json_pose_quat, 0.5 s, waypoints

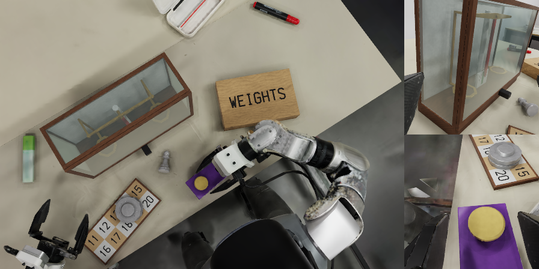R 188 -13 102, -5 90 -44, 100 4 -2, 49. L 286 267 153, 61 -79 10, -79 -60 10, 82. Camera 151 26 952, 15 -10 -98, -54 -84 0
{"right": {"position": [0.188, -0.013, 0.102], "rotation": [0.389, -0.592, -0.607, -0.360], "gripper": 0.049}, "left": {"position": [0.286, 0.267, 0.153], "rotation": [0.360, 0.618, -0.264, 0.647], "gripper": 0.082}}

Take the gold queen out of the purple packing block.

{"right": {"position": [0.190, 0.000, 0.078], "rotation": [0.382, -0.594, -0.608, -0.363], "gripper": 0.048}}
